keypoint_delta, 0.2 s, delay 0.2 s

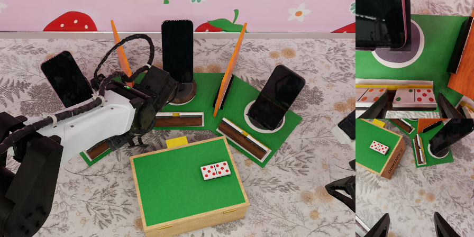R 267 544 226, -37 82 43, 77 1 64, 62. L -135 722 430, -35 84 43, 76 -1 65, 68. Camera 759, 0 85 53, 100 0 0

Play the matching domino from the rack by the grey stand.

R500500500496500497503500503 L501503501501502501495500495
